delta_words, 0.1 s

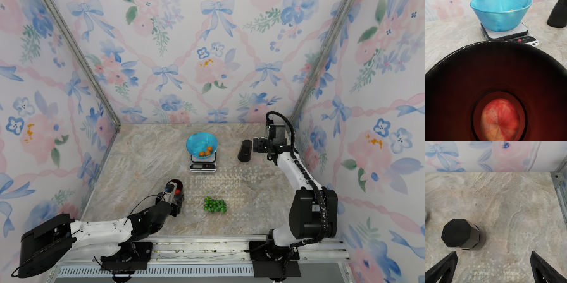R 254 701 558, 0 68 73, 100 0 0, 84. L -169 812 339, 29 45 84, 94 2 -34, 66. Camera 885, 0 78 63, 100 0 0

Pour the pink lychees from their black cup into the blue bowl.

R up 14 away 4 tipaway 3 close 1 L left 5 up 25 away 1 tipnear 1 ccw 1 tipleft 2 close 41
